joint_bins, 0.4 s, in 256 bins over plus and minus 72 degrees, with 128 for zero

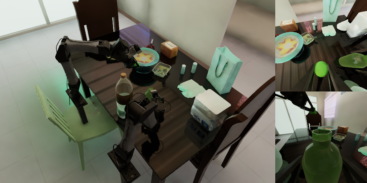R joints 10 109 32 75 -57 -3, 355 -99 135, 39 92 -1, 92 -39 0, 91. L joints -35 87 82 -34 -11 -11, 388 90 261, 74 -25 -63, -32 -95 0, 32. Camera -199 -711 1038, 41 56 -72, 80 -60 0

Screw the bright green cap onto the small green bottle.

128 128 128 128 128 128 142 128 128 128 128 128 128 40
